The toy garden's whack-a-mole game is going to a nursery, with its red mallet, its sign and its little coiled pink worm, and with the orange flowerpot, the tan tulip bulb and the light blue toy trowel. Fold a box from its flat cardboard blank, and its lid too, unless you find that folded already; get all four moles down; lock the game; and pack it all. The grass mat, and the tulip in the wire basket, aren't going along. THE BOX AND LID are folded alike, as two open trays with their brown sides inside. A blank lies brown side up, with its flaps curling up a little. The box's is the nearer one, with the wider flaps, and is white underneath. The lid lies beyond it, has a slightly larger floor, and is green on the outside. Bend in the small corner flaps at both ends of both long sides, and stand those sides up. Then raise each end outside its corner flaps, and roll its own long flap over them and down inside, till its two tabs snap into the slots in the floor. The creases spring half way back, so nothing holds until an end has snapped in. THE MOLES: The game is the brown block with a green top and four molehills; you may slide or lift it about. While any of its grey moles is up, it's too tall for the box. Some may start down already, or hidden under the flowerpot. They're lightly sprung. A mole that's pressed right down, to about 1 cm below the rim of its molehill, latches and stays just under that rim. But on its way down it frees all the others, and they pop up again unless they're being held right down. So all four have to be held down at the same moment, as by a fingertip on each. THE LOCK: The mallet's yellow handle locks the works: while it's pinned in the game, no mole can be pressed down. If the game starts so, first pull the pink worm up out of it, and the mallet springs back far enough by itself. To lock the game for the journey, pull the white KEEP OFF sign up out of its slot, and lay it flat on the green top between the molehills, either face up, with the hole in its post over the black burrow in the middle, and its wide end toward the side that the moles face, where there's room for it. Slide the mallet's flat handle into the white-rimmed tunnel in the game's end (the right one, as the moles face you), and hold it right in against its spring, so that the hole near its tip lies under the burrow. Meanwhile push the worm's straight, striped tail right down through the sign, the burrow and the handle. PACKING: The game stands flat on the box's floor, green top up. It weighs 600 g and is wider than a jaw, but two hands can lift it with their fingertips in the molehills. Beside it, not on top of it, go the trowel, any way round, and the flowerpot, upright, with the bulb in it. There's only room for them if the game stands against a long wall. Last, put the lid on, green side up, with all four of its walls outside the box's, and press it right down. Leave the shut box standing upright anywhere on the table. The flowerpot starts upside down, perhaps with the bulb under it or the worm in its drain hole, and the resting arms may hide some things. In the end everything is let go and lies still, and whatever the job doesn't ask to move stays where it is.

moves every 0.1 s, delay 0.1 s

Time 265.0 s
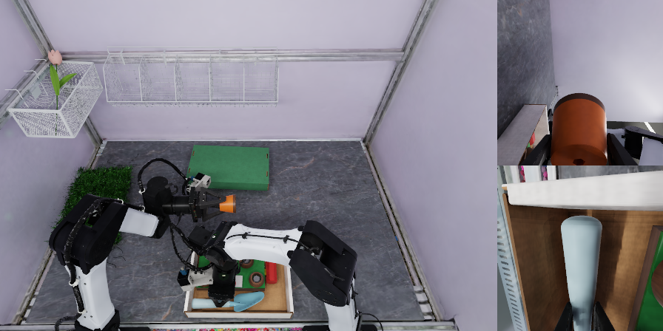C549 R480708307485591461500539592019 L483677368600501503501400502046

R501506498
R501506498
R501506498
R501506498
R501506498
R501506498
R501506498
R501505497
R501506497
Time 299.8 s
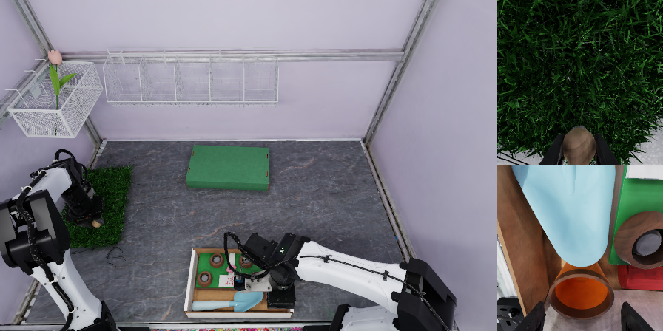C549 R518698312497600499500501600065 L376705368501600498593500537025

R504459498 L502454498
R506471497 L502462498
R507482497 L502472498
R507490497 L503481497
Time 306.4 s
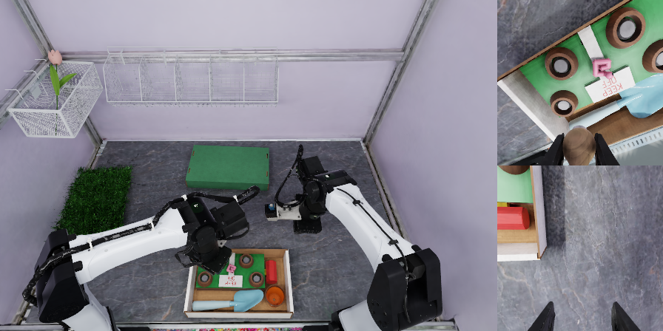C549 R534685357479597514501486599046 L478685325503600502587498451026

R491515548505498508500 L531496491501506498500
R490514549506497509500 L532497490501506498500
R490512548506497509500 L530496492501506498500
R490513549507497509494 L531496491501506498500
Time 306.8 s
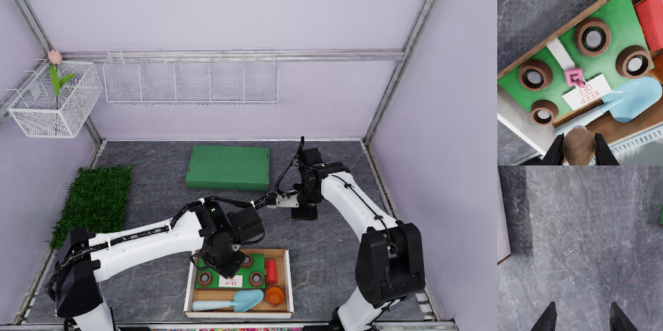C549 R534689370475595517502483599046 L487686322503600502583498444026

R490513549507497509494 L531496490501507498500
R490513547506497509495 L531496490501507498500
R491514548506497509495 L531497489501507498500
R491515548506497509500 L530497489501508499500
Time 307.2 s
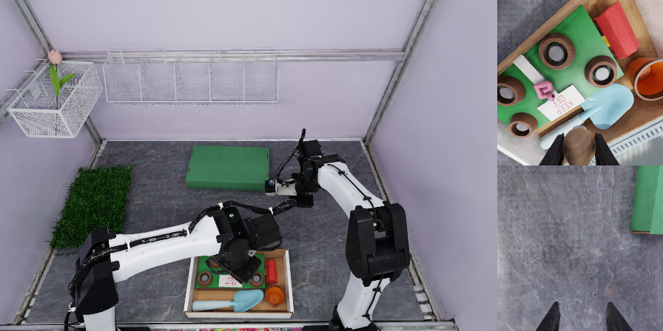C549 R533693384469593521503479598038 L497687319505600502579497439026

R491515546506497508500 L528497489501508499500
R491516547506497508500 L528497488501509499500
R491516547506497509500 L528497488501509500500
R492516546505497509500 L528497488501508500500
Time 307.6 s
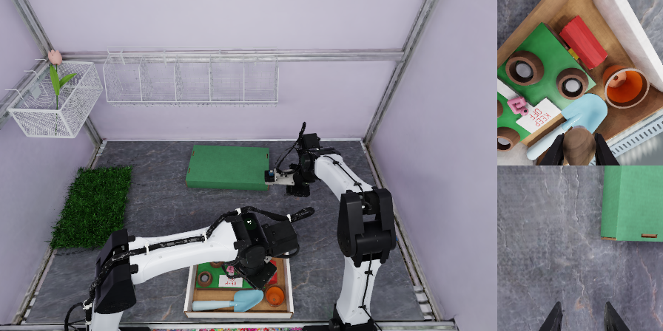C549 R531697398465590526503474596036 L506688317506600502574497432026

R493516543505498508494 L526498489501508500500
R493515539504498508494 L521498489501507501500
R493514533504498507495 L518497491501507501500
R493513528503497507500 L515497492501506500500
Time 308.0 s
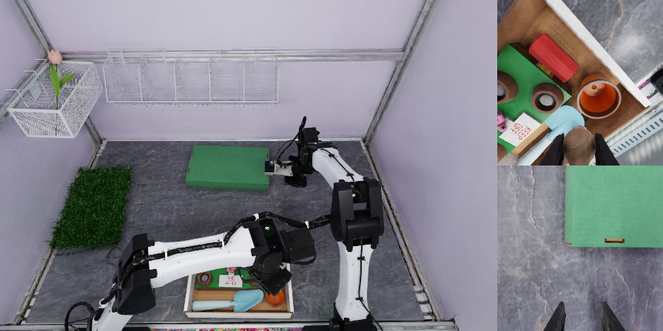C549 R531700410461587530504470595030 L515689314507600502569497428026

R494513523502497506500 L512497492501505500500
R495511515501498505500 L507497493500504501500
R496511508500498504500 L504500495
R496510503500498504500 L502503495
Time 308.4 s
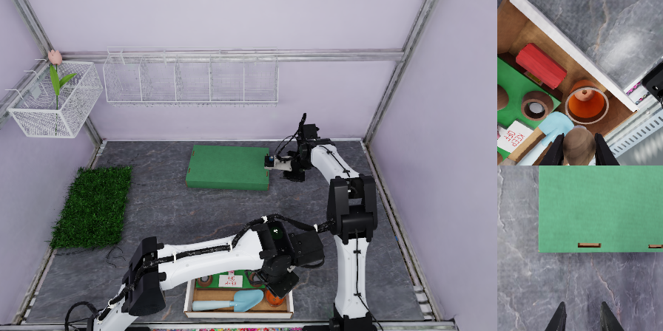C549 R530700415458585531505468595029 L517689313507600502566497425026

R496510503500498504500 L500506495
R496510503500498504500 L500509495
R497511503500498503500 L500510495
R497511503500498503500 L503508496
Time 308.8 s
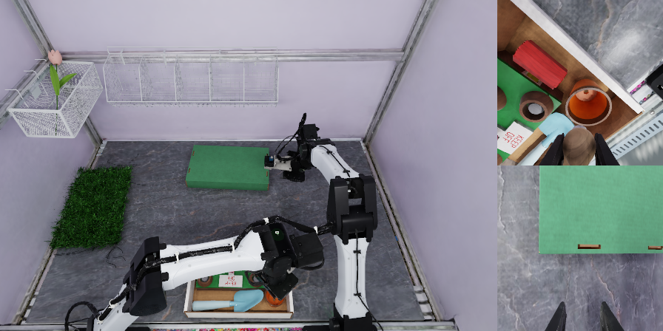C549 R530700415458585531504468595029 L516691313505600502566498425026

R497511503500499503500 L504506496
R497511503500499503500 L504502497
R497511503500499503500 L504499497
R497511502499499503500 L504498496
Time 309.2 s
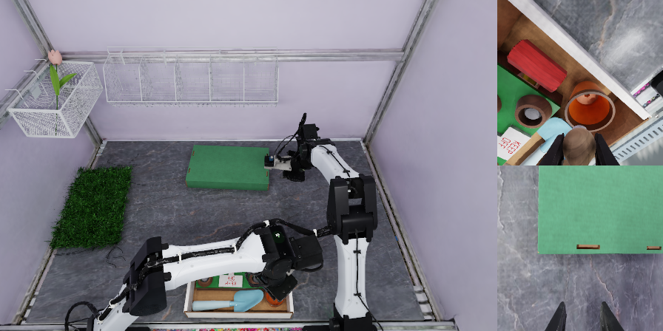C549 R530700415458585532504467594029 L516693313505600502566498425026

R497511502499498503500 L503498496
R497511502499498503500 L502498496
R497511502499498503500 L502498496
R497511502499499503500 L502498496
R497511502499499503500 L502498496
R498510502 L502498496
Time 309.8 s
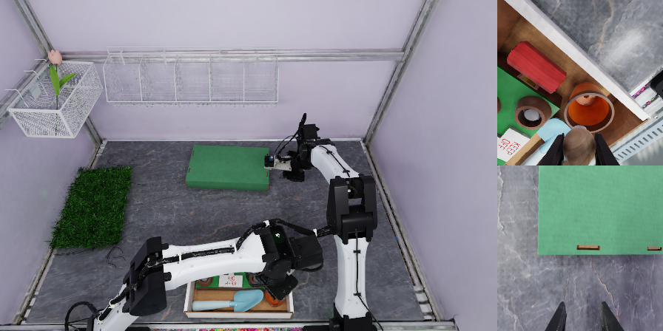C549 R530701415457585531504468595029 L517693313505600502566498425026

R498508502 L502498496
R498508502 L502498496
R498508502 L501498497
R498508502 L501498499
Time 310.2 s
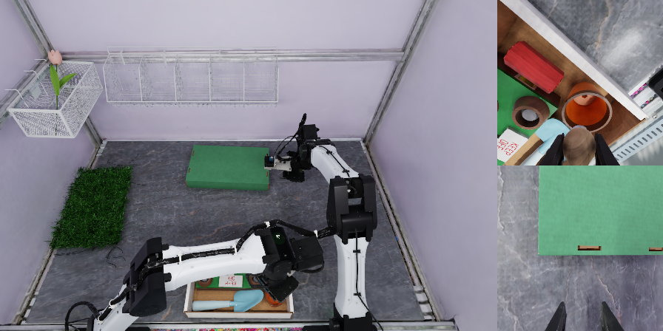C549 R530701415457585531504468595029 L517693312505600502565498424026

R498508502 L500498500
R498509502 L500498500
R498508502 L500498500
R498508502 L500498500
R498509502 L500497500
R498508502 L500497500
R498508502 L500497500
R498508502 L500497500
R498508502 L500497500
R498508502 L500497500
R498508502 L500497500
R498509502 L500497500
R499508501 L500498500
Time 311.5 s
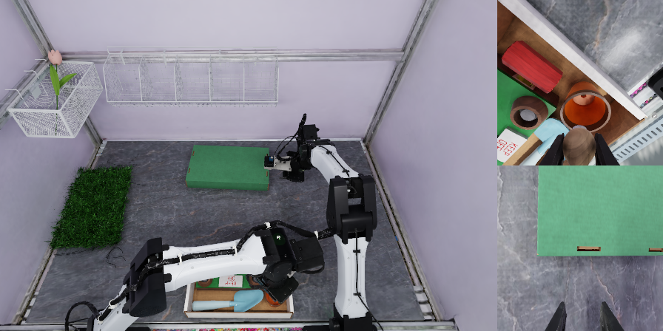C549 R529702416456584531504468595029 L517694312505600502565498424026

R499506501 L500498500
R499503500 L500498500
R499503499 L500498500
R499504499 L500498500
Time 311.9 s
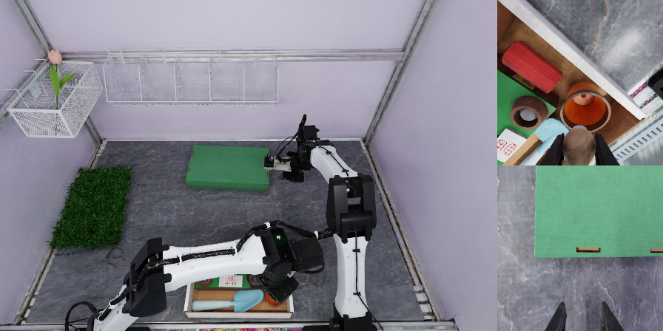C549 R529702416456584531504467594029 L517694312505600502565498424026

R500504499 L501501499
R500504499 L503505497500500501500
R500504499 L504508496500500502500
R500504499 L505511495500500503500
R500504499 L504515497
R500504499 L503517499
R499504499 L502518501
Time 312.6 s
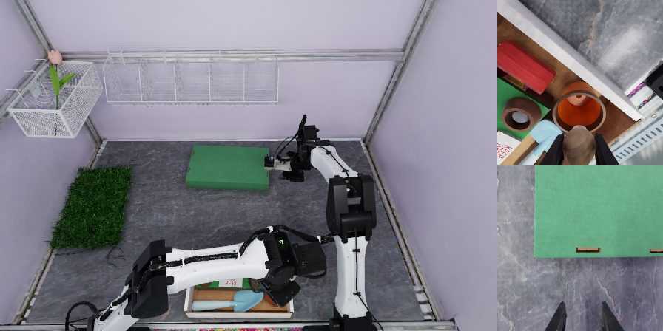C549 R529702416456584531505467594029 L518695310504600502564498423026

R500504499 L501519501
R500504499 L500518501499498502500
R500504498 L501518501
R500504498 L501517501
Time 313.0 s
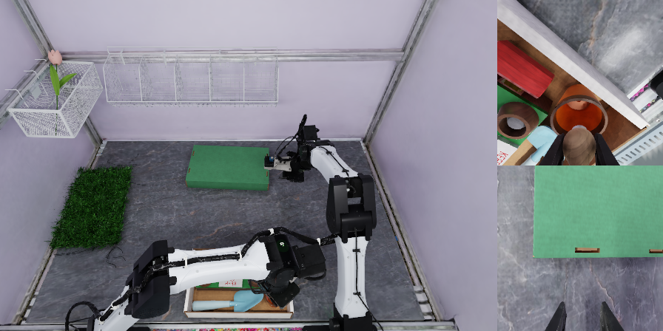C549 R529702416455584531505467594029 L518698310504600502564499423026

R500504498 L501517501
R500504498 L500518501
R500504498 L501518501
R500504498 L500518501
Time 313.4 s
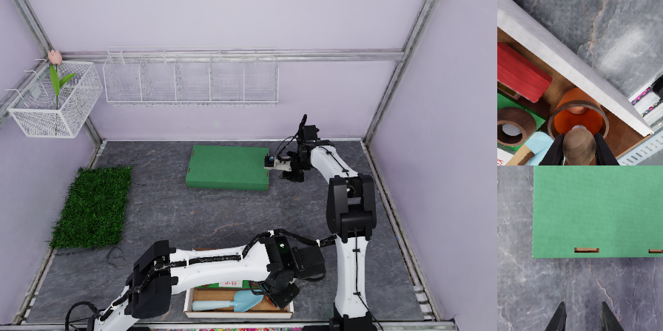C549 R529702416455584531505467594029 L518700310505600502564498423026

R500504498 L500515501
R500504498 L500513501
R500504498 L500512501
R500504498 L500512501499498502500
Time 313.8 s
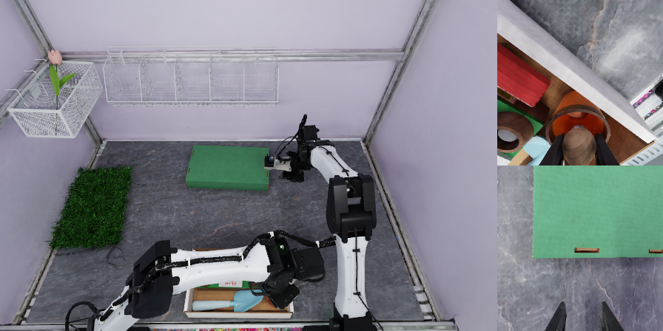C549 R529702416455584531505467594029 L518701310505600502564498423026

R500503498 L499512501499498503500
R500502499 L499512501499498503500
L499512501499498503500
L499511501499498503500
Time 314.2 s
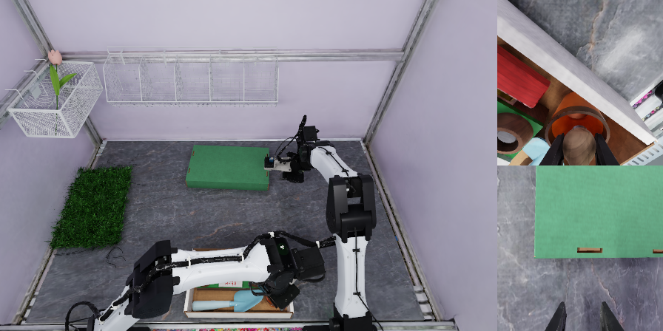C549 R529703416455584531504468595029 L519701310505600502564498423026

L499510501499498502500
L499510501499498502500
L499510501499498502500
L499510501499498502500
L498510501499498502500
L498510500499498503500
L498508499
L499505500
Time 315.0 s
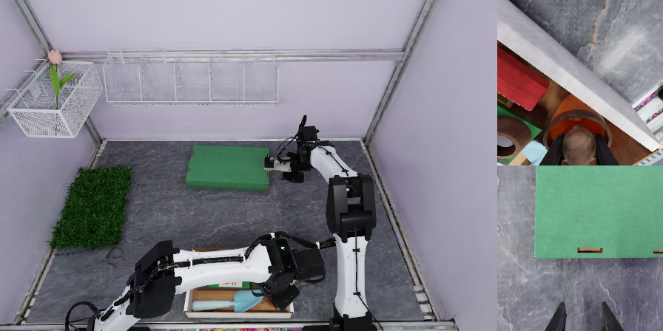C549 R529703416455584531504468595029 L518703310504600502565499424026

L500503500
L500502501
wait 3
L500502500500499500490
L501503500
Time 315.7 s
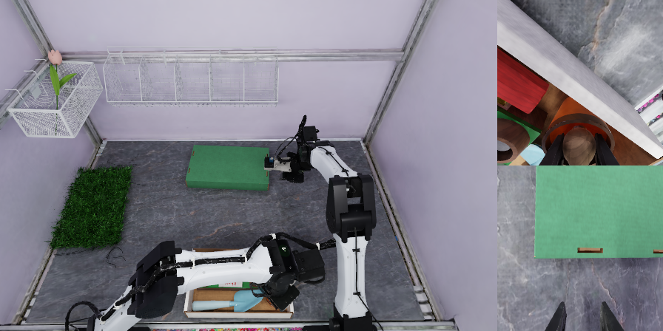C549 R529703416455584531504468595029 L518704310503600501565499424025

L501502500
L500504500
L499503500
L499503500
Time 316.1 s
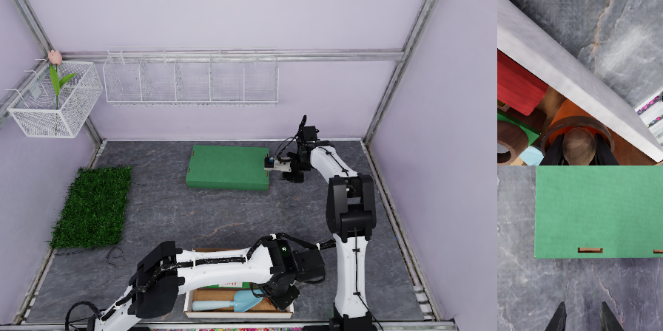C549 R529703416455584531504468595029 L518704310503600502565499424025

L499502500
hold
hold
L499501500500500500514
L499501500500500500507
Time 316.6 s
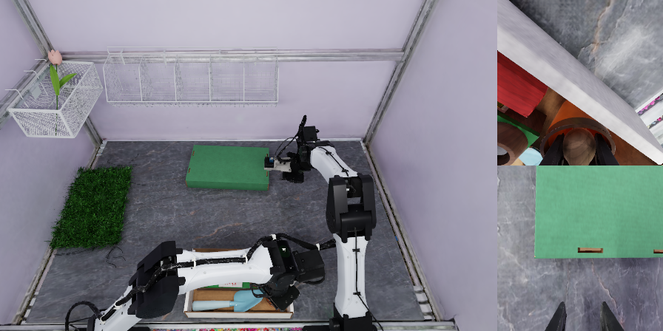C549 R529703416455584531504468595029 L518705310503600502565499424028

hold
hold
hold
hold
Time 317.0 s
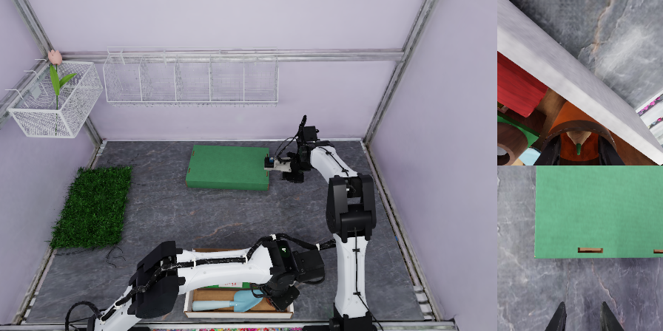C549 R529703416455584531504468595029 L519704310504600502565499424032

hold
hold
L498495500
L498489500
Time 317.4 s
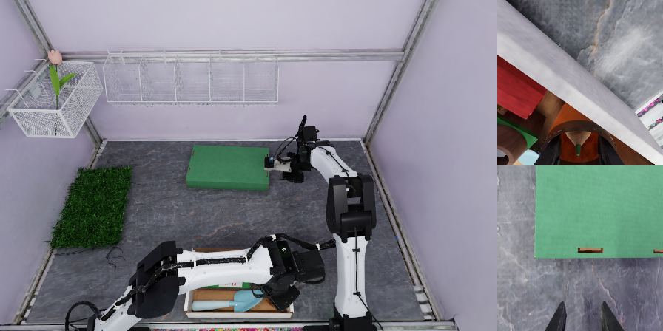C549 R529703416455584531504468595029 L519705311504600502565499424031

L498484500
L499479499
L499469501501503498500
L498462502501505496500
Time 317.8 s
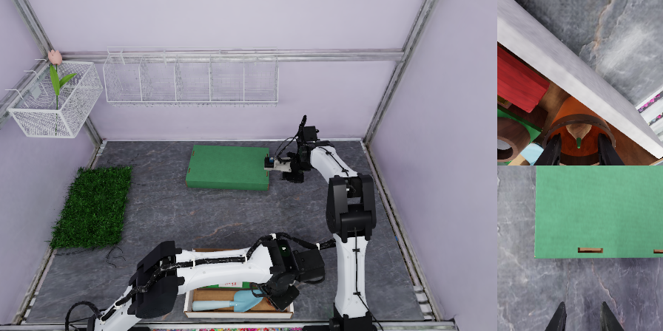C549 R529703416455584531504468595029 L518702310503600501565499424031

L495456503502507495500
L495448502502509493500
L498452503502508492500
L500461503502505493500
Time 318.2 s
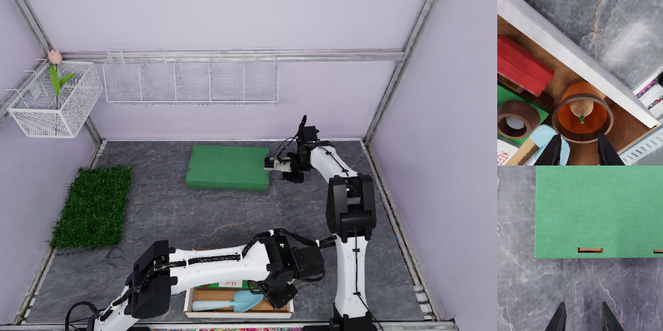C549 R529703416455584531504468595029 L516695310504600502560499420031

L501473503501503495500
L501480503501502496500
L502481503501502496500
L503481503501501495500
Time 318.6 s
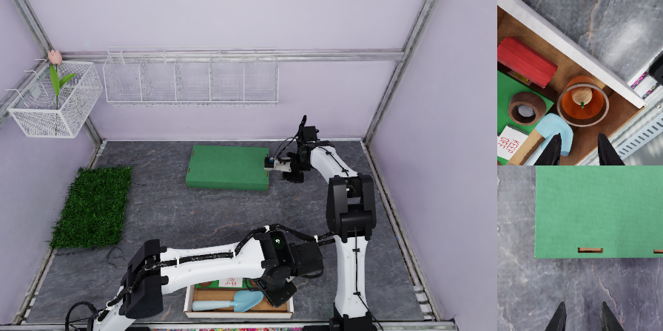C549 R529703416455584531504468595029 L516693310504600502559499419031

L503481503501501495500
L503481503501501495500
L503481503501501495500
L503481503501501495500
L503481503501501495500
L503481503501501495500
L503484502501500496500
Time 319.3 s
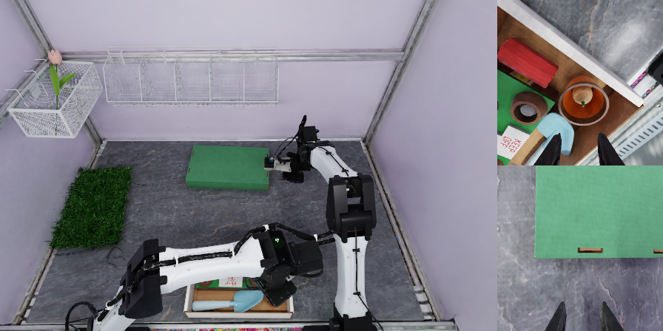C549 R529703416455584531504468595029 L516691311506600502558498419031

L502490500
L501497499
hold
hold
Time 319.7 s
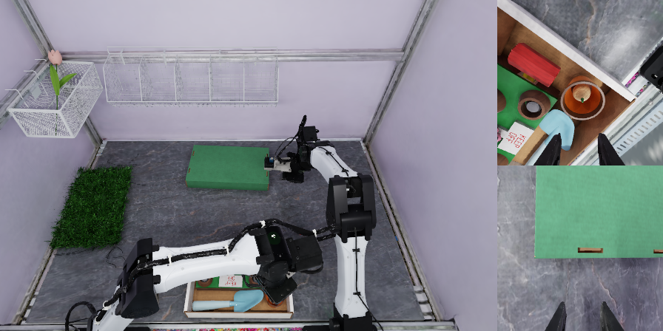C549 R529703416455584531504468595029 L516689311508600503558498419031

hold
hold
hold
hold
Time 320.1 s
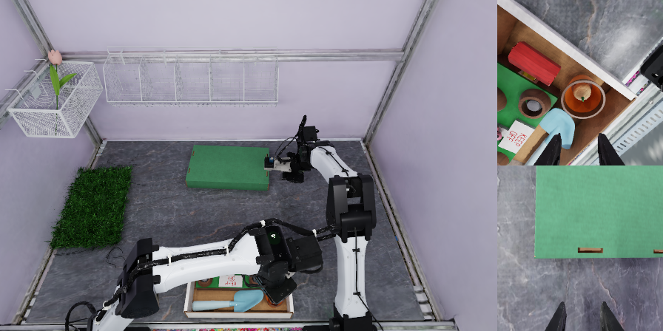C549 R529703416455584531504468595029 L516688311508600503558498419031

hold
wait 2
L490500511501502499500
L479499522503505498500
L473498528504506498500
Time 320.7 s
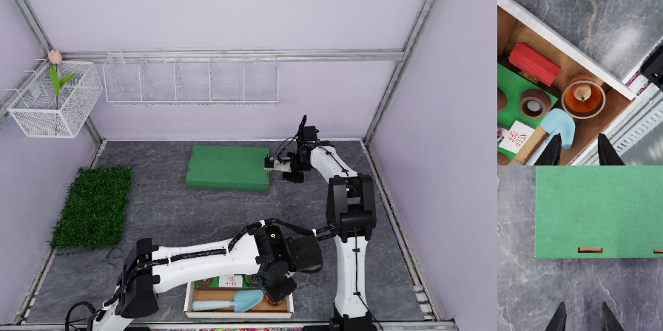C549 R529703416455584531504468595029 L514689312507600503557498418031

L472494534505507496500
L475493535506509495500
L476497531506509496500
L475499532506510496500
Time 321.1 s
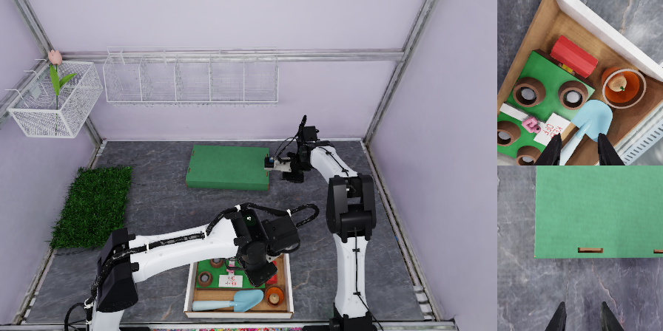C549 R529703416455584531504468595029 L504686323510599505554499416031

L475499533507510496500
L476499531506510496500
L476497532507510496500
L476497532507511496500
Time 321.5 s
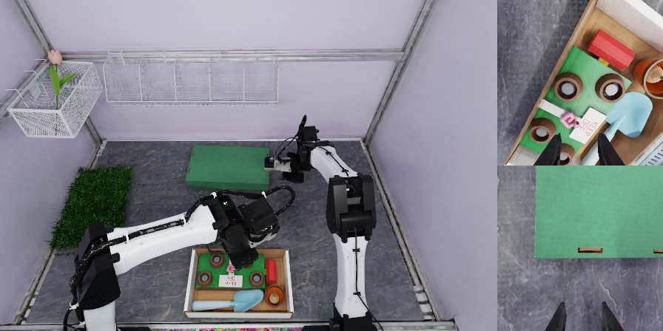C549 R529703416455584531504468595029 L495685333514599509548501412031

L476498530506511496500
L475498531506511496500
L475499531506511496500
L477499528505511496500
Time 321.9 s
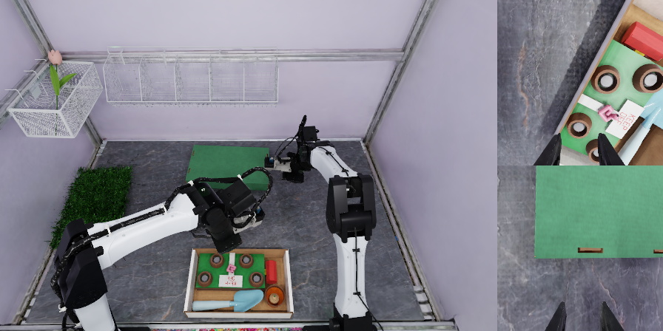C549 R529703416455584531504468595029 L485684343516598513543505410031

L478502529505512495500
L479505531506512495500
L478507533506513495500
L485506526505511495500
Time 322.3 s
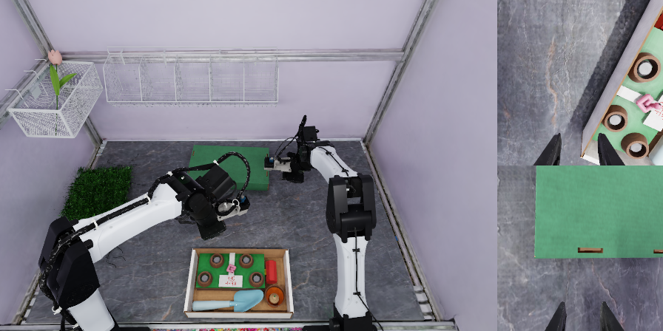C549 R529703416455584531504468595029 L475685353519597516537508407031

L486505526505512495500
L485506527506512494500
L481507531506513494500
L484507526505510495500
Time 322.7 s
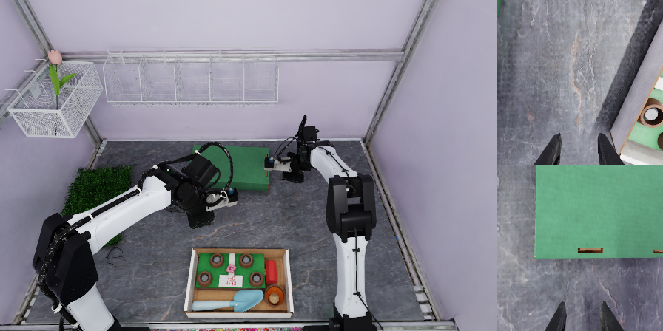C549 R529703416455584531504468595029 L468686363524595518531510405031

L486507527505511495500
L486510528505512495500
L483512532505513495500
L485514528503511496500
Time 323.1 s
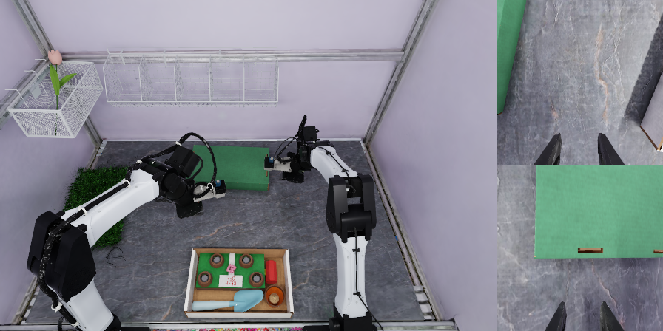C549 R529703416455584531504468595029 L461685371528594522524515404031

L486514530504511496500
L488510532505512495500
L485508538506513494500
L487508532505510494500
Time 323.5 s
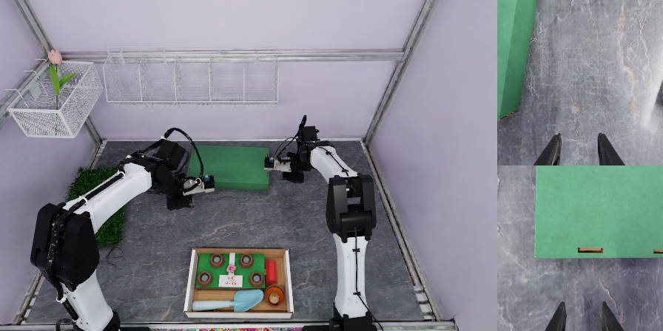C549 R529703416455584531504468595029 L453688380531592522518517403031

L487510531505511494500
L487510531505512494500
L484510537505513494500
L486510530504510495500
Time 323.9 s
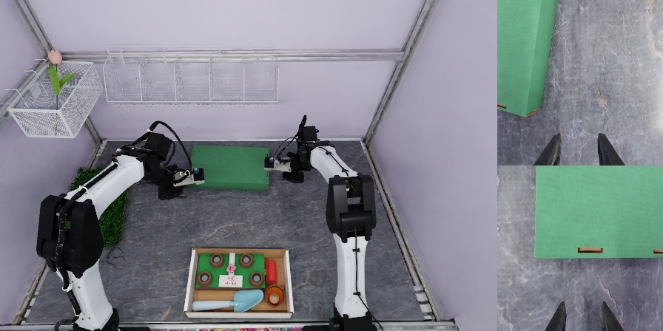C549 R529703416455584531504468595029 L446689391536590524512522403031

L491515530504510495500
L497518530503511494500
L501516525502509495500
L498519527502509495500
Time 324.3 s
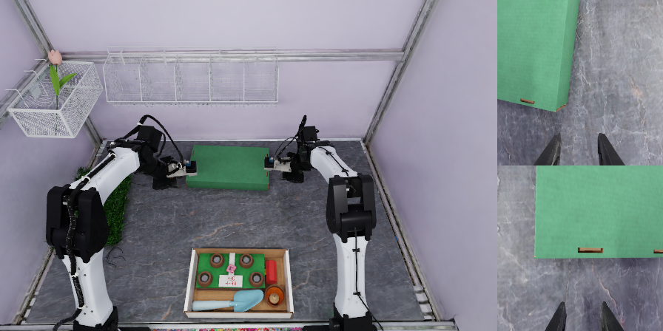C549 R529703416455584531504468595029 L442692401539588526506526404031

L495520529502509495500
L498516524501507495500
L497520523500507495500
L498520518499507495500
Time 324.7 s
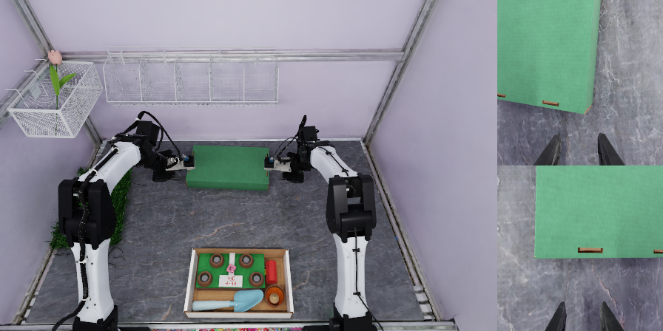C549 R529703416455584531504468595029 L439694410542587527501529404031

L499519522500508494500
L499518513499506495500
L499518508498505495500
L501517506498505496500
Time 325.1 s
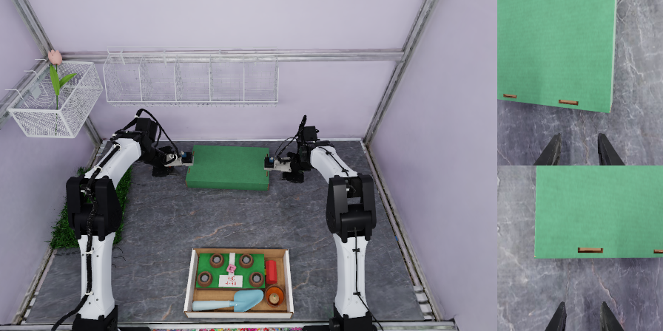C549 R529703416455584531504468595029 L438697416544585528498532405031

L502516510499505495500
L501517509498504496500
L500518506497504496500
L500518505497503496500
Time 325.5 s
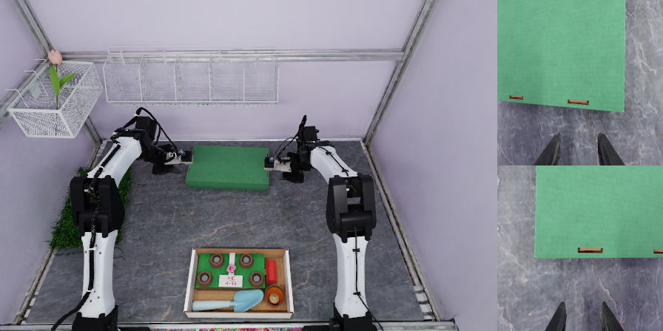C549 R529703416455584531504468595029 L437697420546584528495534406031

L500517504497503496500
L500518504497503496500
L501517503497503496500
L502517500497503496500
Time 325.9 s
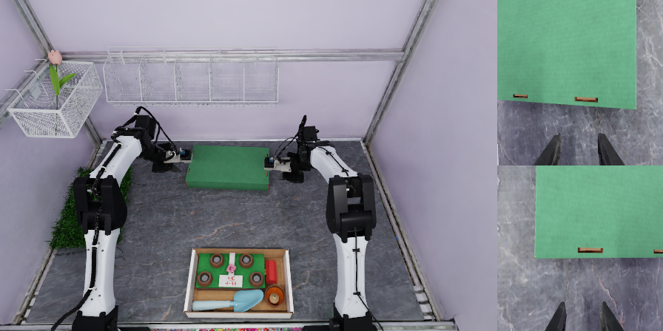C549 R529703416455584531504468595029 L437698423546584528494535406031

L502516497496502496500
L503515497496502496500
L503515498496502496500
L502514498497501496500
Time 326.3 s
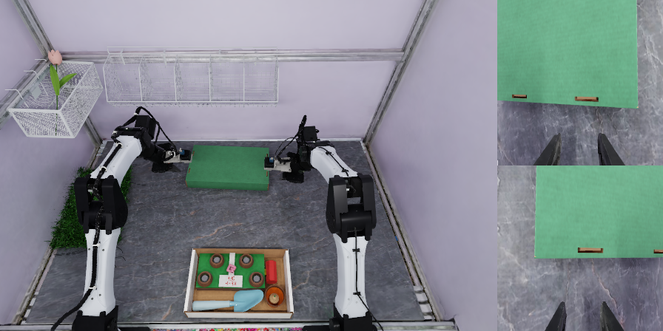C549 R529703416455584531504468595029 L437698422547584527493534406031

L502515498497501496500
L502516498497501496500
L502516498497502496500
L502516498497502496500
L502516498497501496500
L502516498497501496500
L502516498497501496500
L503516498497501496500
L502516498497501496500
L502516498497501496500
L502516498497501496500
L503516498497501496500
L503516498497501496500
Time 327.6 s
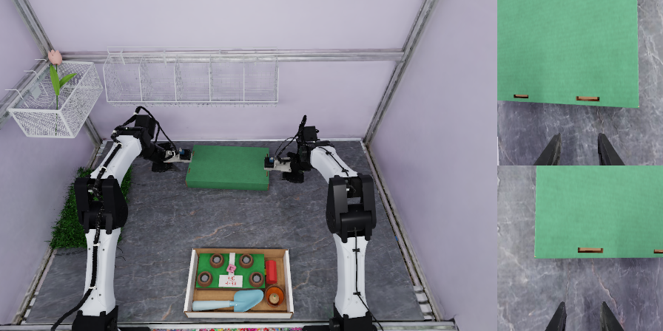C549 R529703416455584531504468595029 L437698423547584527493534406031

L502515498497501497500
L502515498497501497500
L502515498497501498500
L501515498497501498500
L501515498497501498500
L501515499497501498500
L501515498497501498500
L501514498497501498500
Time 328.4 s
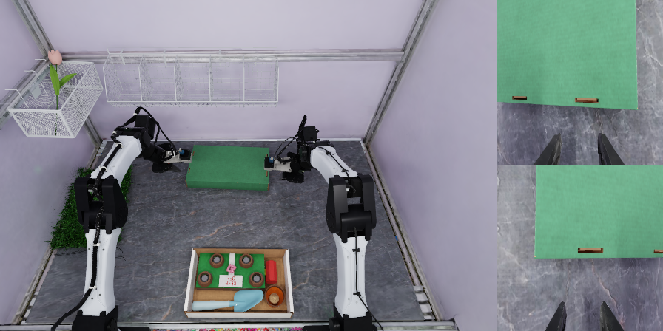C549 R529703416455584531504468595029 L437699422548584527494534406031

L501513499498501498500
L501513499498501498500
R495505499 L502517497498501498500
R489511499 L502523495497500498500
R485515499500501500500 L502526493498500498500
